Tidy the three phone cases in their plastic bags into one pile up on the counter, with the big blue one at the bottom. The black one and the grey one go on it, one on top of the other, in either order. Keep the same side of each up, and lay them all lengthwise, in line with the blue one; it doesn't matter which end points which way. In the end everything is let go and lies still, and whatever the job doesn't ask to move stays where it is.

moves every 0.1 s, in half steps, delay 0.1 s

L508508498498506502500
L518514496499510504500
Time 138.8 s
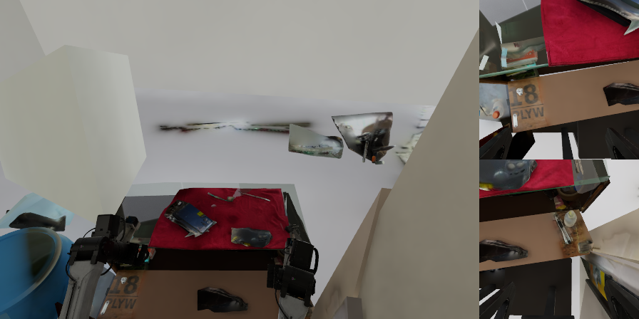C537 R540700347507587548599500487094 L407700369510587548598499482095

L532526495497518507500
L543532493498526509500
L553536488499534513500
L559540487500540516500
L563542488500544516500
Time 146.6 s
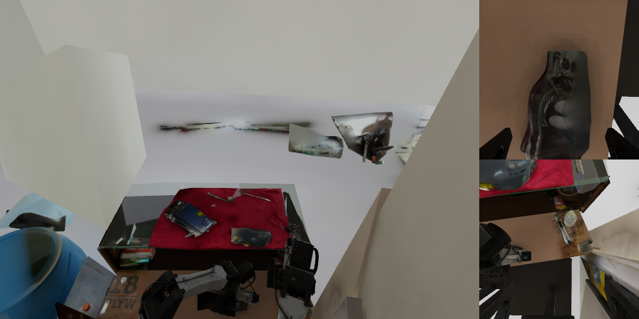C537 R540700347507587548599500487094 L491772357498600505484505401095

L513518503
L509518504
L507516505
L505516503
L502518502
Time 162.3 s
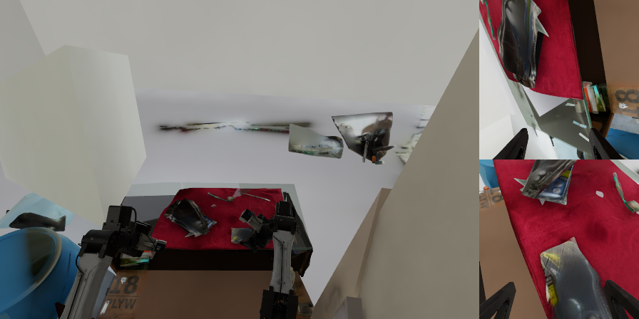C537 R505709398430561537541492591094 L416693380515579559472561425062

R467516516502480510500 L489506488497492503500
R470514511500482510500 L490504490498492502500
R472512504498484511500 L490504490498492502500
R473510506498486511500 L490502490498492500500
R474512502498486509500 L490502490498492500500
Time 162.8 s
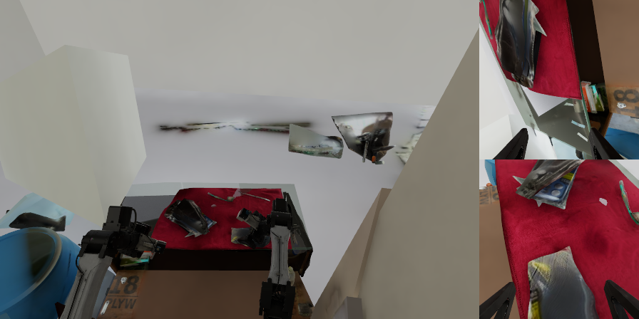C537 R503713403427559534534489593094 L416693380515580558472560425062

R474512502496488509500 L490502490498492502500
R476512501496488509500 L492502490498494502500
R478510501496488509500 L492502490498494502500
R477510497496488509500 L492502490498494502500
R476510495494490510500 L492502490498494502500
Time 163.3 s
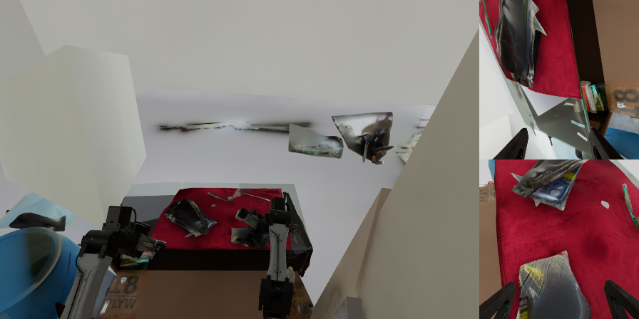C537 R501715406425559532530487595094 L416693380515580558473560425062

R477508491494492510500 L492502490498494502500
R479504490494492510500 L492502492498494500500
R482502492494494510500 L494502493
R484504491494494510500 L497504497
R484504491494494510500 L498504498
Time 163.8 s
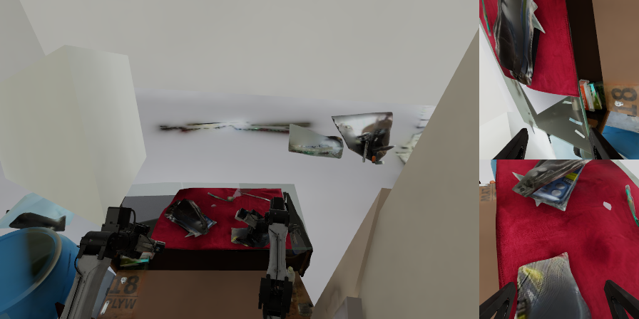C537 R501715406425558531529487595094 L415693379513580558474560424062

R484504491494494510500
R484504491493494508500
R484504491492496508500
R484504491492496508500
R484506491492496508500
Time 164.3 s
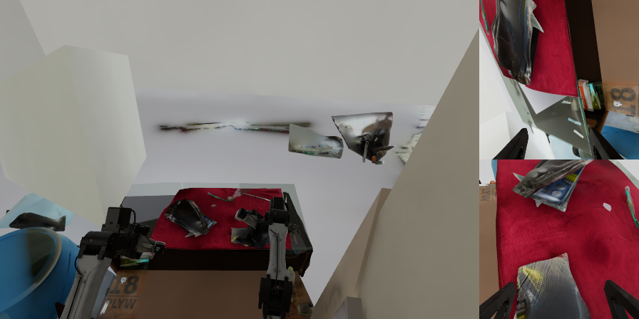C537 R501715406425558531528487595094 L415693379513580558474559424062

R484506491493496508500
R484506491493496508500
R484506491492496508500
R483502489493496508500
R484502491493496508500
R484502491493496508500
R484502491493496508500
R484502491493496508500
R484502491493496508500
R484502491493496508500
R484502491493496508500
R484502491493496508500
R484502491493496508500
R486502493495496507500
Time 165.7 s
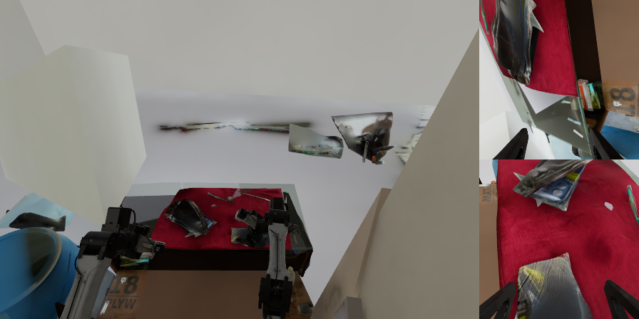C537 R500715405424558530528488595094 L415693379513580558475559424062

R490502494495496507500
R495504497497498505500
R498504498
hold
hold
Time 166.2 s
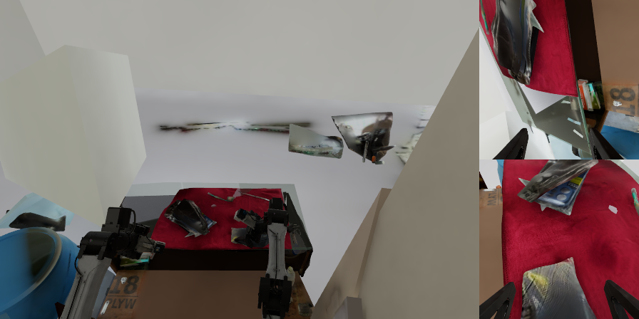C537 R499715405422556528527490596094 L415693379513580558475559424062

R500508498497498503500
R498514498
R500514498
R500516498496498501500
R498518498497498503500
R500518498
R498522498495498503500
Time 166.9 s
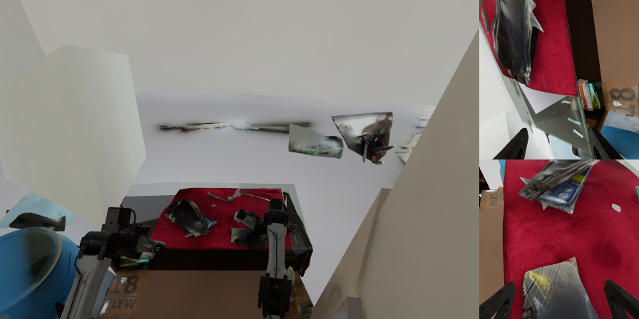C537 R498717404421556526526493596094 L415693379513580558475559424062

R498518498497498503500
R498512500
R500518500496498501500
R500522502496498501500
R500522502
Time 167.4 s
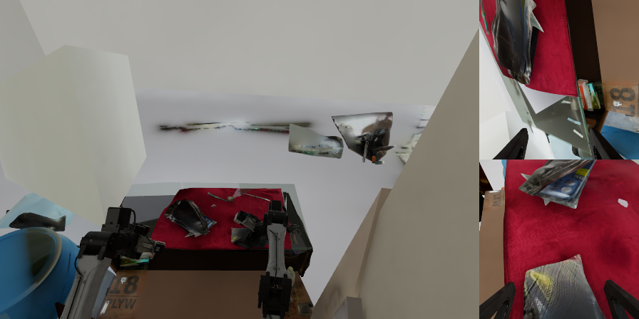C537 R498720404420556524526496597094 L415693379513580558475559424062

R500520500
R500516498
R500516500
R500510500
R500506502
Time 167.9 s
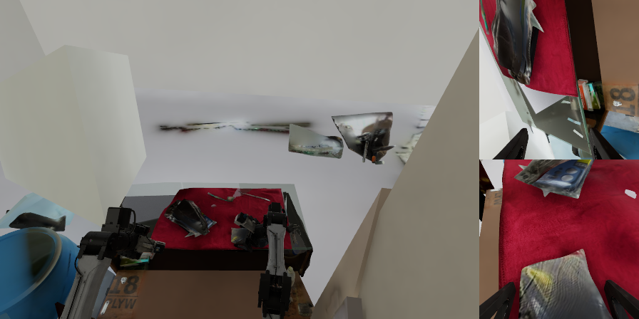C537 R498723404420556522525498597094 L415693379513580558475559424062

R502508500
R500500500500500500500
R500500500500500500500
hold
hold
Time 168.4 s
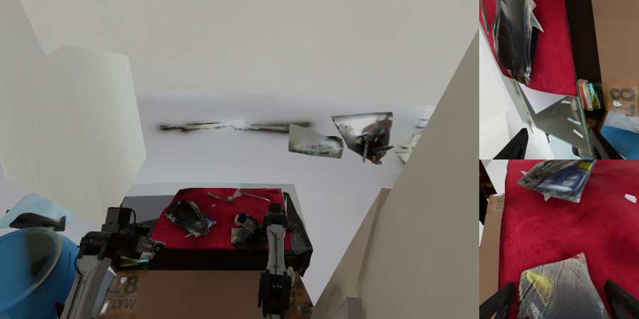C537 R497723404418553521525499597094 L415693379513580558475559424062

R507498503501502496500
R511494504500502492500
R513494503500504492500
R519498502500504490500
R522506497496504491500
R524504499496504491500
R526506498496504493500
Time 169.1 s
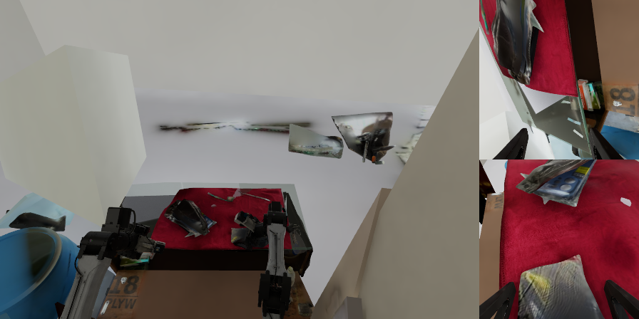C537 R497721405419554523525497597094 L415693379513580558475559424062

R528512496496504493500
R530516496494504493500
R534514497496504493500
R534514497496502493500
R532512495497502495500
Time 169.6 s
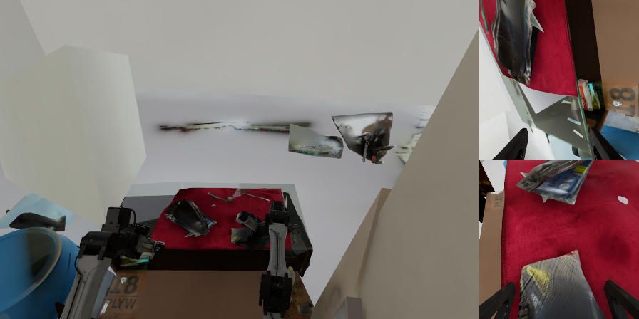C537 R500721404419555523525497597094 L415693379513580558475559424062

R532512495497502495500
R531514491495502495500
R529512494497502495500
R529516494
R529516494
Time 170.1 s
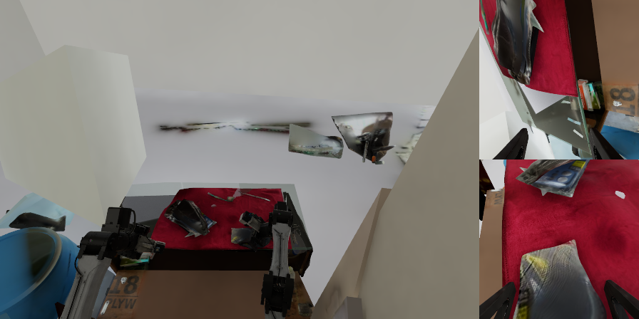C537 R503721404420555523525497597094 L415693379513580558475559424062

R525514494
R520514496
R516514497
R514514497
R514514497
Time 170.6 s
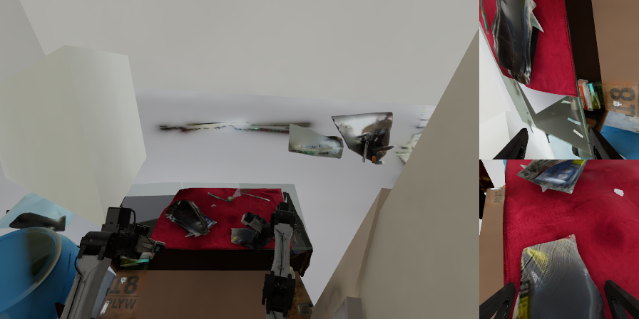C537 R505721403420555523525496597094 L415693379513580558475559424062

R514514497
R514514497
R514514497495502497500
R514514497495502497500
R512514497495502497500
R512514497
R510514498
R510514498
R510514498
R510514498
R510514498
R510512498
R508510498
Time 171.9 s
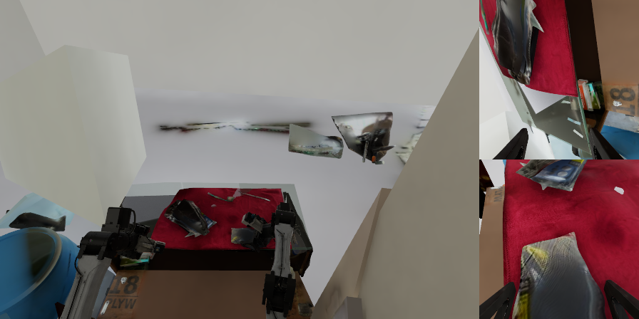C537 R505722403420556523525496597094 L415693379513580558475559424062

R508510498
R508510498
R508510498
R508510498
R508510498
R508510498
R508510498
R508510498
R508514498
R506516499
R504514499
R503506503500502498500
R500500500500500500500
hold
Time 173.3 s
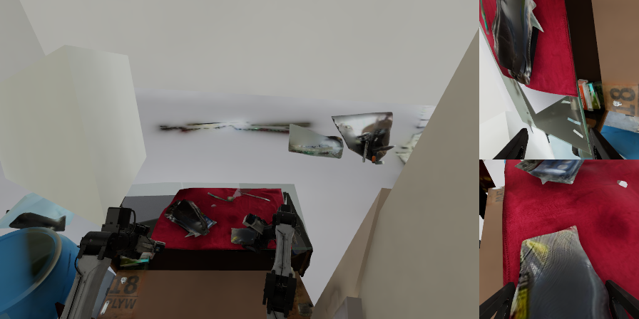C537 R506724403419555522526499597094 L415693379513580558475559424062

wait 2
R500502500500500500494
R500502500500500500494
R500502500500500500488
R500502500500500500488
R500502500500500500488
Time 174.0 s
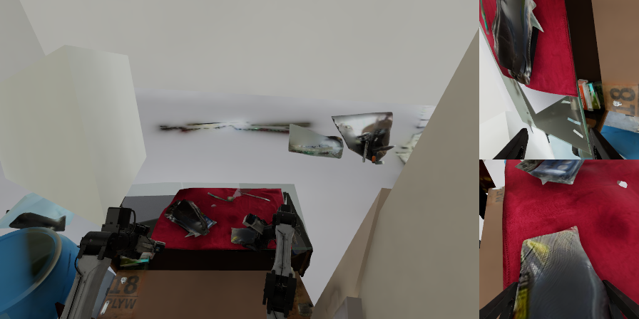C537 R506724403419555522526499597084 L415693379513580558475559424062

R500502500500500500488
R500502500500500498494
R500502500500500498494
R502502500500500498494
R498492498500502498504
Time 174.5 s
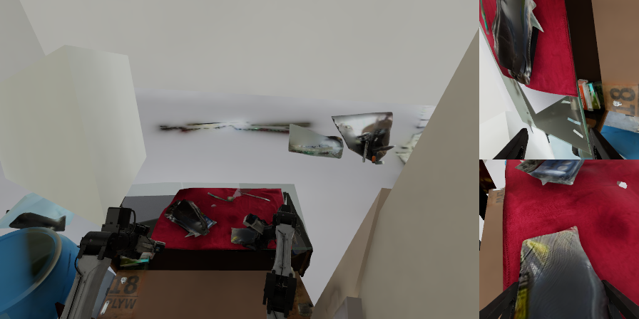C537 R506724403419554522526499597084 L415693379513580558475559424062

R495484497502504498500
R486462493503506497500
R479440488503510497500
R471424490507514496500
R461410492512516497500
R452396498520518496500
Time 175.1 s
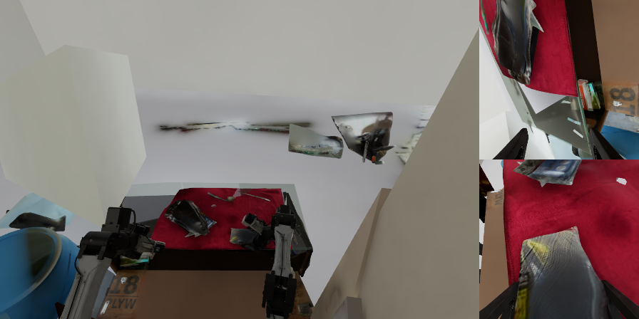C537 R504722401421557524531503595084 L415693379513580558475559424062

R452390506525522494500
R443392512525524494500
R436394518526528496500
R428400528528530496500
R425408533528532496500
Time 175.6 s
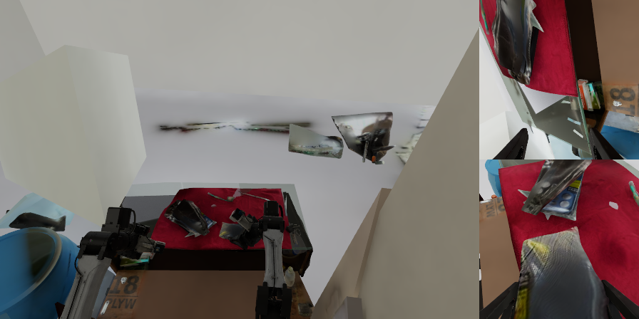C537 R492711400428559536542496591084 L415693379513580558475559424062

R423414541530534496500
R424418545532536497500
R445424541531532499500
R446424543531532499500
R443420547533532499500
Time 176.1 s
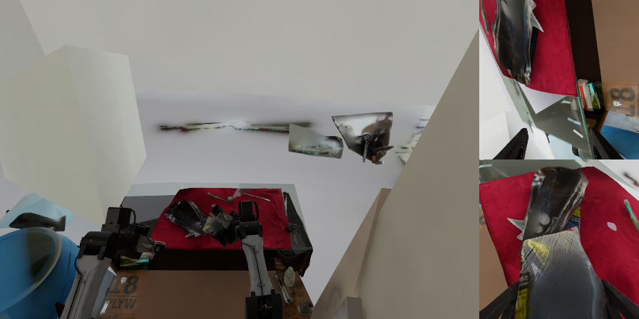C537 R476709404438561549554489583084 L415693379513580558475559424062

R453420539533528501500
R442424541531524501500
R439430548531524503500
R447434548528524504500
R437442559526520505500
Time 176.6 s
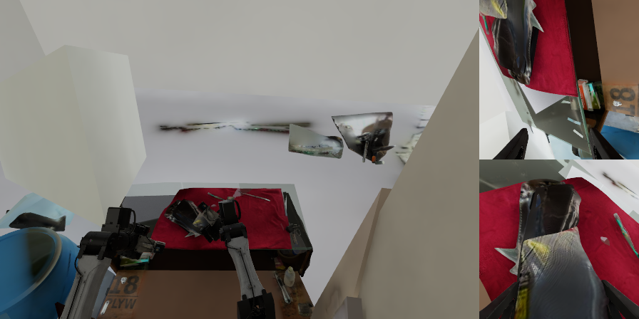C537 R464706409447559561563479575083 L415693379513580558475559424062

R440448562524518505500
R449448558522514505500
R455452549520512506500
R462448541520510506500
R466450534518508506500
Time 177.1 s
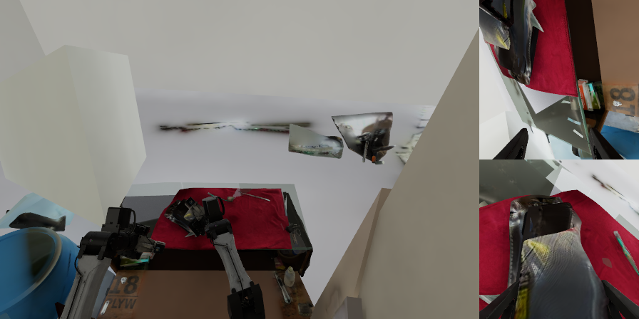C537 R455707418452557567567475570083 L415693379513580558475559424062

R469454527516508507500
R472458522514506507500
R474456520514506507500
R479454517514504507500
R479454517514504507500
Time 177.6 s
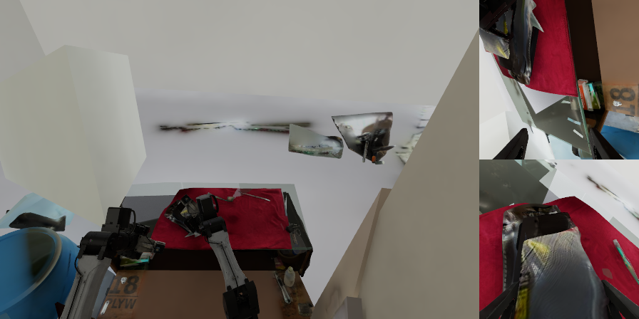C537 R451707421454556569569473568083 L415693379513580558475559424062

R479454515514504507500
R479456515514504507500
R478458511512502508500
R480458511512502508500
R484456510512502508500
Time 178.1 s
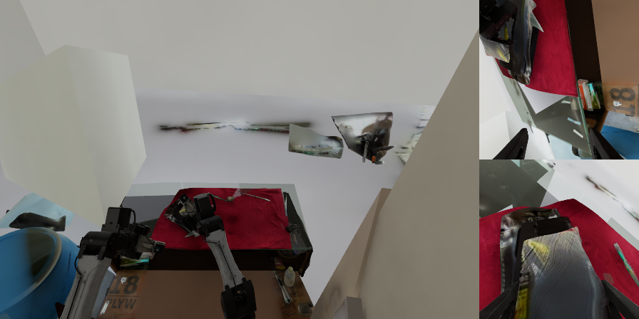C537 R449707423455556569569473567083 L415693379513580558475559424062

R487456507512502508500
R487454507514502507500
R487454507514502507500
R487454507514502507500
R487454507514500509500
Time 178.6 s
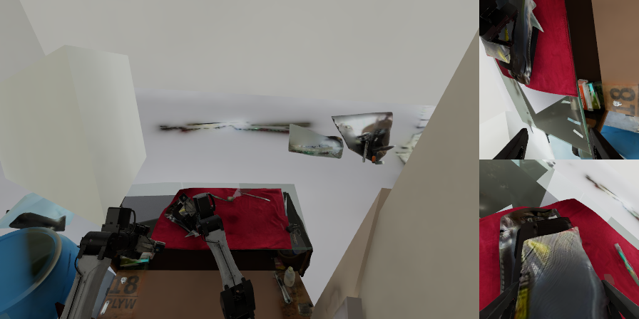C537 R449707423455557569569473567083 L415693379513580558475559424062

R485454507514500509500
R485454507514500509500
R487454507514502509500
R487454507514502509500
R487454507514500509500
R487454507514500509500
R487454507514500507500
R487454507514500507500
R487454507514500507500
R487454507514500507500
R487454507514500509500
R489458506514500507500
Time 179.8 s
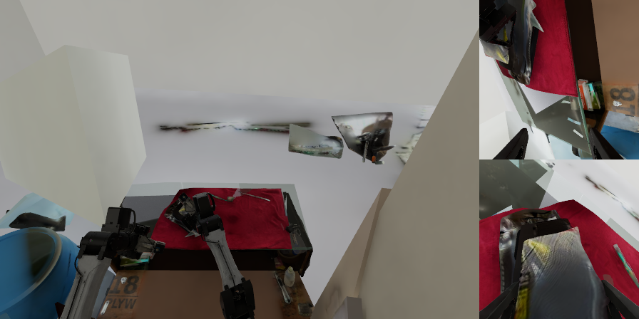C537 R449706423455556570570473567083 L415693379513580558475559424062

R489464506512502508500
R489464506512500508500
R489464506512500508500
R489464505511500506500
R489464506511500506500
R489464506512500508500
R491464506511500506500
R491468504511500506500
R491468504511500506500
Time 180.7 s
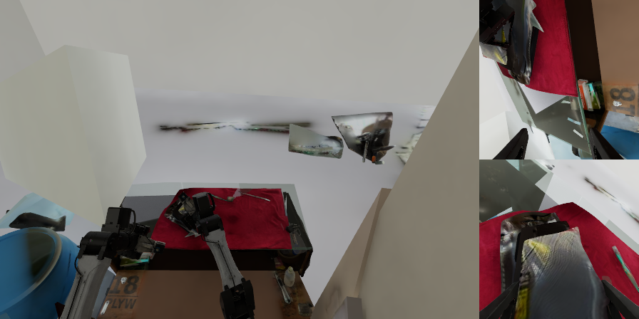C537 R448706423455555570570473566083 L415693379513580558475559424062

R489474506510500506500
R487476507510502508500
R485474507512500508500
R486478509510500508500
R486474509512500508500
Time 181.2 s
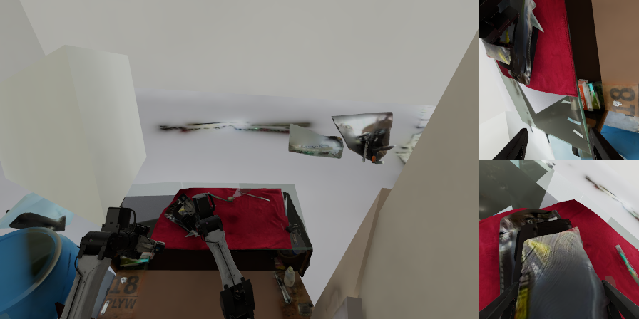C537 R448708423455556569570473567083 L415693379513580558475559424062

R486470509512502508500
R484476510512502508500
R482482510510500508500
R484484510510500508500
R486484509510500508500
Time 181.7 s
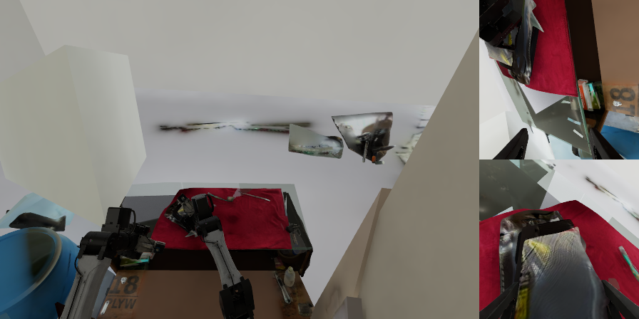C537 R447709424454555570570474567083 L415693379513580558475559424062

R486490511508502508500
R500500500500500500500
R500500500
hold
hold
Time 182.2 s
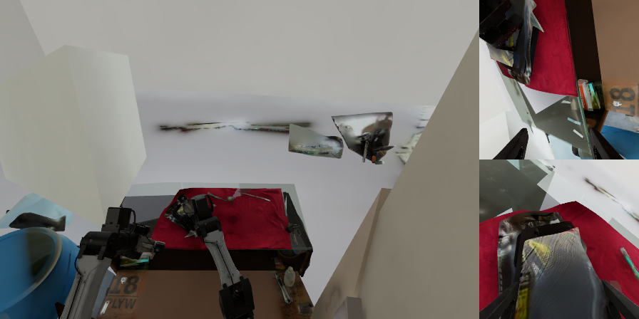C537 R446709424454555570570474566083 L415693379513580558475559424062

hold
hold
R498498502
R498496502502500502514
R498496502502500502511
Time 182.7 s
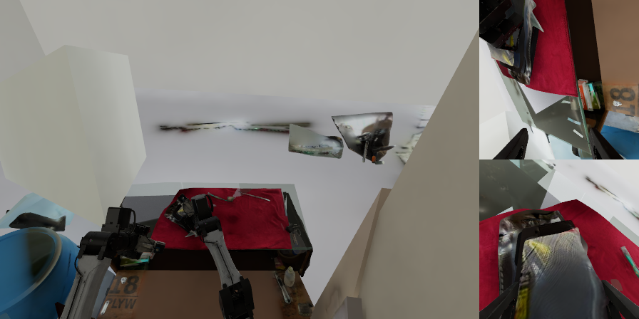C537 R446710424454555570570474567086 L415693379513580558475559424062

R498494502502500502508
R498492502
R501480496
R504466489
R513446477507500503500
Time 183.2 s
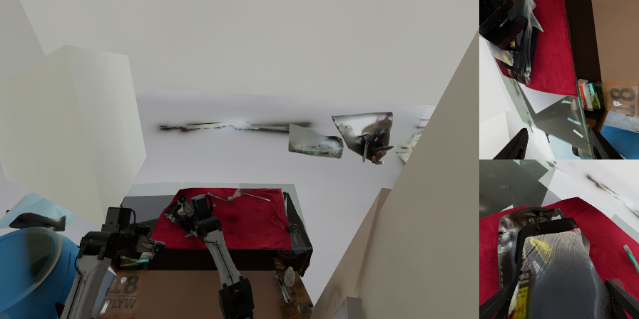C537 R447711424455557569570475567093 L415693379513580558475559424062

R524430468507500503500
R542424458507498503500
R555408451511494506500
R570406444514492507500
R578406446516490509500
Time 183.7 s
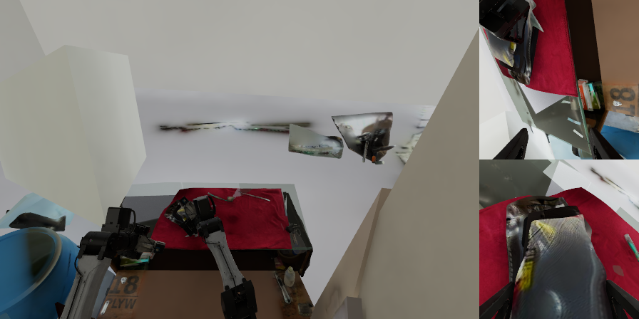C537 R451710418455561566569476569093 L415693379513580558475559424062

R577410450518490508500
R571414452518488508500
R547426461516488509500
R541430462516486509500
R535436462516486507500
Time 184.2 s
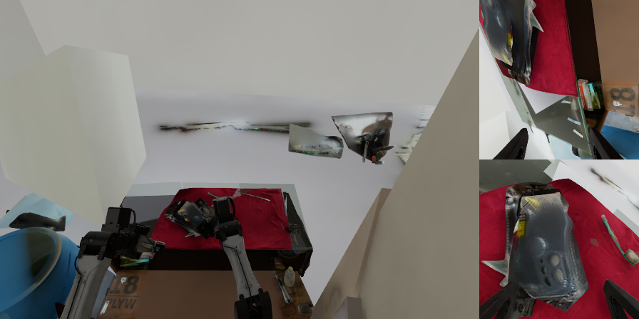C537 R467704411453560565568476570093 L415693379513580558475559424062

R534442460514488507500
R533438462514490507500
R527438465514490507500
R519444467513490505500
R516452468511492506500
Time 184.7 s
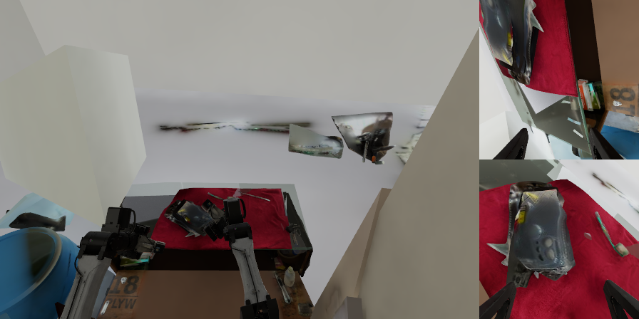C537 R475700407450558564565476572093 L415693379513580558475559424062

R512458471509492504500
R512456471509494504500
R514454472511494504500
R516452470511494506500
R514454470510494506500
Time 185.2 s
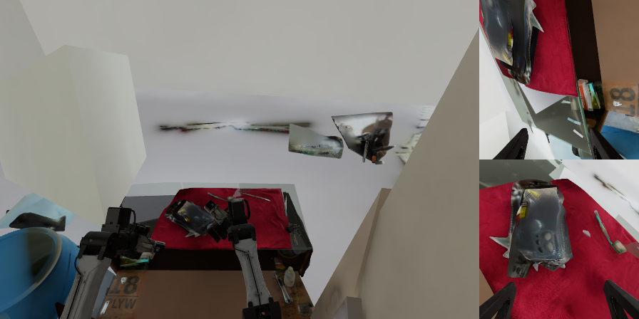C537 R477700406449558563564476573093 L415693379513580558475559424062

R509454474510494506500
R501458477509494504500
R499458478509496504500
R499458478509496504500
R500456480511496504500
